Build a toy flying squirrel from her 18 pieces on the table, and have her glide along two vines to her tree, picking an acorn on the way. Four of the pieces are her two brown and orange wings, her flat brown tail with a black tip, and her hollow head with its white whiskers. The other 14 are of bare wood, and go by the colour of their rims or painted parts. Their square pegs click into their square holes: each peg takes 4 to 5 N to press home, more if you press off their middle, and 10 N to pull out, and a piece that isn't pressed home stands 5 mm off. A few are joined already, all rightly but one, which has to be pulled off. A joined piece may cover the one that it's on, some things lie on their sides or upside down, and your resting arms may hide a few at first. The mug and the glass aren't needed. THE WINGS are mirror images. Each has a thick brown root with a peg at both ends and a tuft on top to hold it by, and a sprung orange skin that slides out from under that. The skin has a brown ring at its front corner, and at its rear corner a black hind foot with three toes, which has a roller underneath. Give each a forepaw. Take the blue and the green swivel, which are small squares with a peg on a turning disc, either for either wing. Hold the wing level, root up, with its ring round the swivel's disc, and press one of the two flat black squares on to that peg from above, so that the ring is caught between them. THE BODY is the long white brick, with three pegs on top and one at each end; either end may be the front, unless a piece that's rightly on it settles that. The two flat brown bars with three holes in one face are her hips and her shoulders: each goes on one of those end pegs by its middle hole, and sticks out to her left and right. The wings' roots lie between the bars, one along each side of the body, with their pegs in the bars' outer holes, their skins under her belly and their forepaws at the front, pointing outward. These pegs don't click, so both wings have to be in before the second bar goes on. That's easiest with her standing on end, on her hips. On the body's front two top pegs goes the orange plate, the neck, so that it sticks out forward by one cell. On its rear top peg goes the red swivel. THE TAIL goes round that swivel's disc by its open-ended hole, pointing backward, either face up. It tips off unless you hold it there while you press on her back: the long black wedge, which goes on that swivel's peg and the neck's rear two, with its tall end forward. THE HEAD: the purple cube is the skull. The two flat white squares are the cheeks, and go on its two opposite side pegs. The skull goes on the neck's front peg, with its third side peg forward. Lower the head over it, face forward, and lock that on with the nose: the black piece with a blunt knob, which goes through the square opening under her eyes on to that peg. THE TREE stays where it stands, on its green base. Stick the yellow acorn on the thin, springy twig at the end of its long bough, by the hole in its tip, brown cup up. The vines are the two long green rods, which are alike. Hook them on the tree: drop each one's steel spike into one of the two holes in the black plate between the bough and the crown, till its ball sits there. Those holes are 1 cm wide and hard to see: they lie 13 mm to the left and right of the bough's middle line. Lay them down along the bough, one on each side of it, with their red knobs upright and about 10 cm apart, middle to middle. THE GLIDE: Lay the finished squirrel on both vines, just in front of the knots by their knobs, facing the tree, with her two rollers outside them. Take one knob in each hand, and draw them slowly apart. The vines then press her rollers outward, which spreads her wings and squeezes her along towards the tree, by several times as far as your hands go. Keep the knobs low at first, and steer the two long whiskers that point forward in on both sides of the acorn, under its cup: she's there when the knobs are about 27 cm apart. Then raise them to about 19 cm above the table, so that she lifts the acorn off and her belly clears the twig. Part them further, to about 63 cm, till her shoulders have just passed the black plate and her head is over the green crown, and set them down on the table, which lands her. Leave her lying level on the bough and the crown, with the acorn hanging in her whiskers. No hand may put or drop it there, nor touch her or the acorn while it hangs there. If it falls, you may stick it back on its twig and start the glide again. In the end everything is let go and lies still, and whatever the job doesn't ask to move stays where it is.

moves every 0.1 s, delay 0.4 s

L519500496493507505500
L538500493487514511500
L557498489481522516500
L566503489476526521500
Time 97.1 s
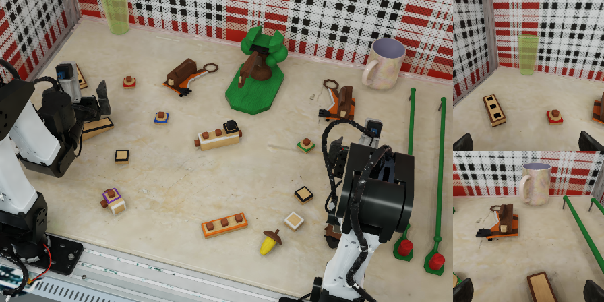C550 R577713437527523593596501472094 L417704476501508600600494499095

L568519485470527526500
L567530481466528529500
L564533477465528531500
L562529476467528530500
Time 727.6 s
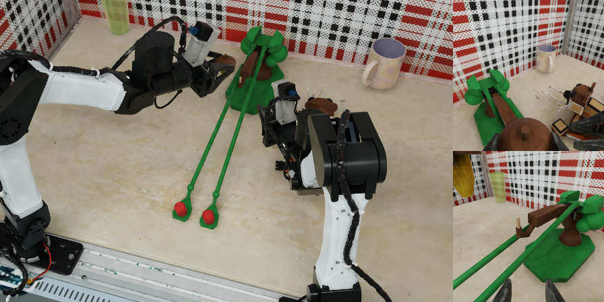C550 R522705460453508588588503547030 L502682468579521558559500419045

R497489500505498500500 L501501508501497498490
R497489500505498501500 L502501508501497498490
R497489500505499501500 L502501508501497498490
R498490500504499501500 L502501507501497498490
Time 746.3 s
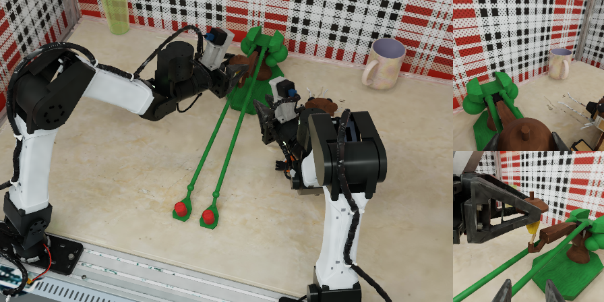C550 R520700459447500585585500553030 L510692480576515564564499424045

L500508497498501502490
L501508497498501502490
L501508497498501503490
L501508497498501503490
L501508497498501503490
L501508497497501502490
L501508497497501502490
L501508497498501502490
L501508498498501503490
L502508498498501503490
L503508498498501502490
L504508499497501502490
L504508499497501502490
L504508498498501503490
L504508498498502503490
L503508498498502503490
L504507498497502502490
L503508498497502502490
L504507498497502502490
L504507498498502503490
L503507498498502503490
L503507499498502503490
L503507499497502502490
L503507499497502502490
L503507499497502502490
L503507499498502503490
L503507499498502503490
L503507498498502502490
L503506498498502502490
L503505498498502502490
L502502498
L502502498
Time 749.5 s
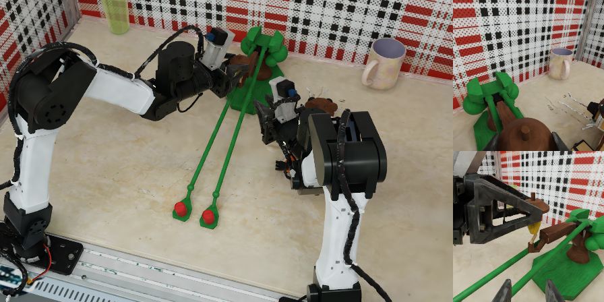C550 R520700459447500585585500553030 L510692480576515564565499424045

L502499498
L501496498
L500488498
L499481498
L498479498
L497477497
L498479498
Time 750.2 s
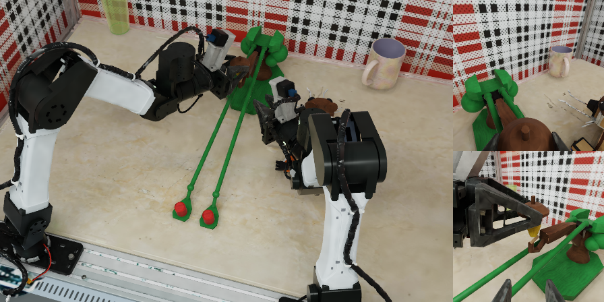C550 R520700459447500585585500553030 L510693480576516563564499423045

L499481499502500497490
L500481500503500497490
L500484500503500497490
L500487500503500497490
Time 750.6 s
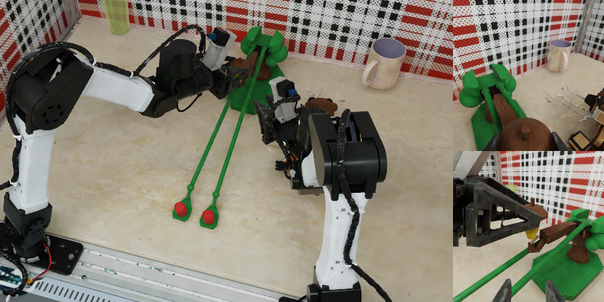C550 R520700459447500585585500553030 L510694479576521562563499423045

L500487501503500497490
L499488501503500497490
L499489501503500497490
L500489501503500497490
L500489500503500497490
L500489501503500497490
L499489501503500497490
L499489501503500497490
L500489501503500497490
L500489500503500497490
L500489500503500497490
L499489501503500497490
L499489501503500497490
L499489501503500497490
L500488500503500497490
L500489500503500497490
L500489500503500497490
L500489501503500497490
L499489501503500497490
L500489501503500497490
L500489500503500497490
L500489500503500497490
L500488501503500497490
L500489501503500497490
L500489501503500497490
L500488501503500497490
L500489501503500497490
L500489500503500497490
L500489500503500497490
L500490501503500497490
L500491501503500497490
L500493501503500497490
L500495501503500497490
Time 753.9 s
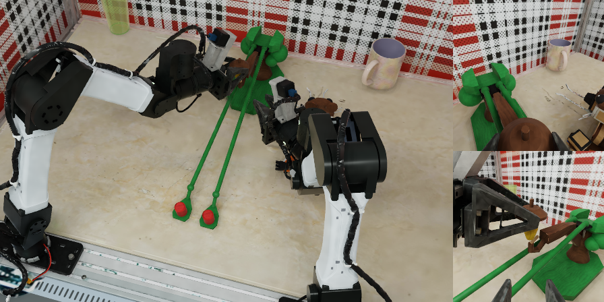C550 R520700459447500585585500553030 L510694479576521562563499423045

L500497502503500497490
L500498502502500497490
L500499502
hold
L501499502
L501500502
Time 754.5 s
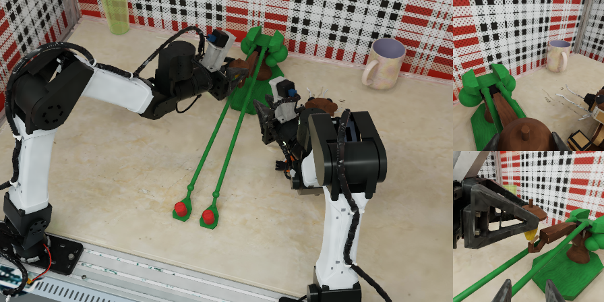C550 R520700459447500585585500553030 L510694479576520562563499423045

hold
hold
hold
hold
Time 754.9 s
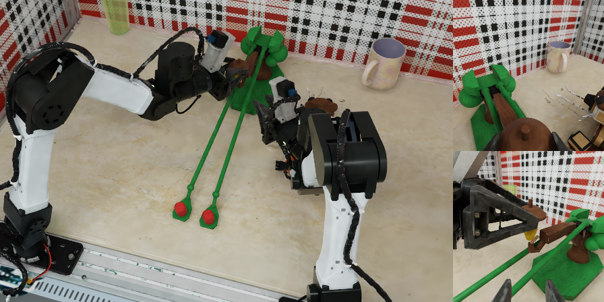C550 R520700459447500585585500553030 L510694479576519562563499422045

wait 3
L500497502
L500494502
L500486502
L500478503
L500475503
L499472503
L499476503502500498490
L499479502503500497490
L499480502504500497490
L499483502504500497490
L499486503504500497490
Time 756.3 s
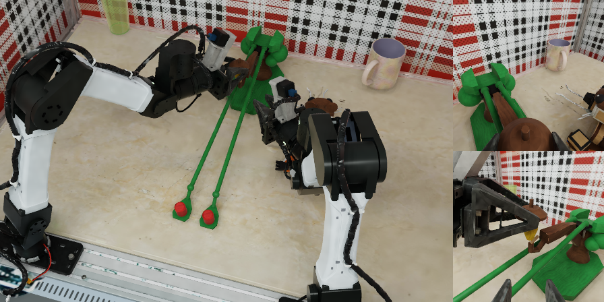C550 R520700459447500585585500553030 L510694479576522561563498422045

L499486503503500497490
L499487502503500497490
L499488503504499497490
L499488503504499497490
L499488503504499497490
L499488503504499497490
L499488503504499497490
L499488503503499497490
L499488503503499497490
L499488503503500497490
L499489503503500497490
L499489502503500497490
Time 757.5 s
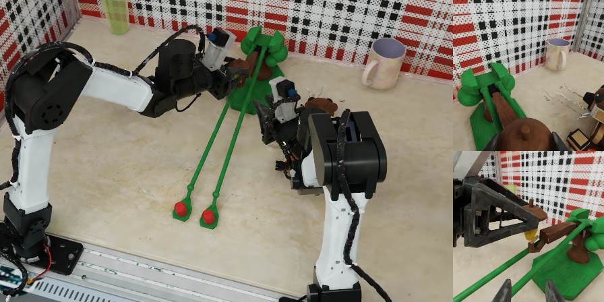C550 R520700459447500585585500553030 L510694479576522561563498422045

L499489503503499497490
L499489503503499497490
L500489503503499498490
L500489503503499498490
L499489503503499498490
L499489503503499497490
